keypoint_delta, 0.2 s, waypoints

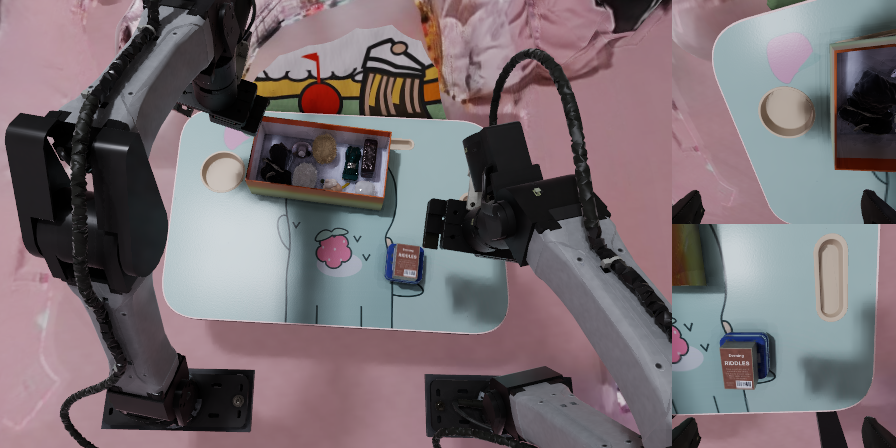R 179 655 172, -4 99 16, 99 7 -14, 93. L -182 657 358, -18 98 4, 95 18 -26, 92. Camera 819, 0 96 28, 100 0 0

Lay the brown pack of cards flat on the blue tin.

done
